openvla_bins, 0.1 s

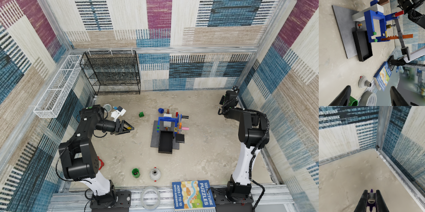R 488 -53 1063, 45 -36 82, 87 38 -31, 12. L -158 128 818, 86 24 45, 51 -32 -80, 56. Camera 915, -2 -62 -79

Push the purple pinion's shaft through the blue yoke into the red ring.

116 119 126 127 120 124 0 128 128 128 128 128 128 156
